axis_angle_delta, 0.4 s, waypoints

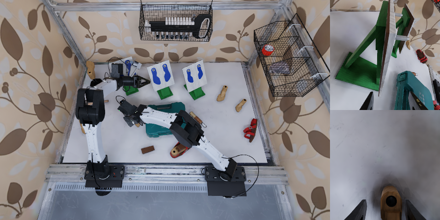R 310 197 25, 36 35 -87, 68 -73 -1, 51. L 496 105 133, 20 -93 -31, -66 -36 66, 46. Camera -122 -27 947, 47 3 -88, 1 -100 -2

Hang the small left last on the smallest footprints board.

right position: 0.3 -0.1 -0.2; rotation: 0.13 0.58 -0.80 0.7; gripper: 5.2
left position: 0.0 0.0 0.0; gripper: 4.6
